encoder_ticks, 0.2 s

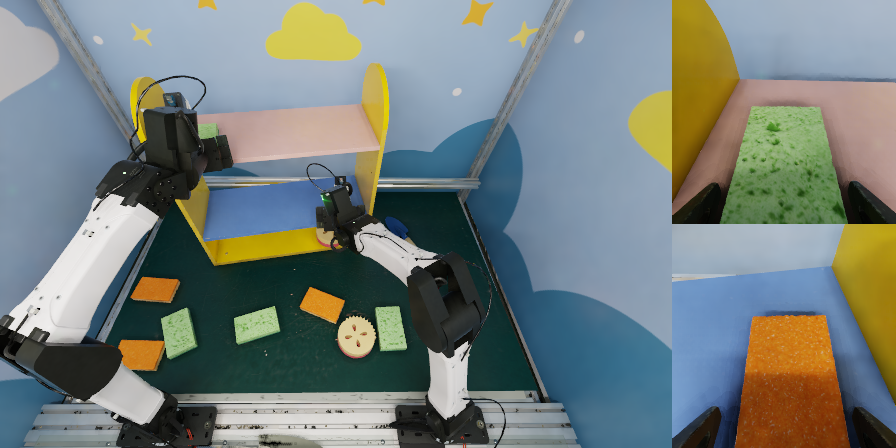R joints 31 115 88 -13 21 16, 510 -81 165, 80 4 -59, 6 -100 1, 92. L joints -19 96 112 -40 -30 -13, 472 234 422, 91 23 -36, 24 -97 0, 92. Camera -51 -55 800, 63 -2 -78, -1 -100 2
2399,3352,3051,1898,2288,2234,92,1828,3144,3324,1593,1702,1900,92

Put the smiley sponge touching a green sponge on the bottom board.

2406,3327,3032,1918,2290,2234,92,1822,3147,3354,1553,1672,1884,92
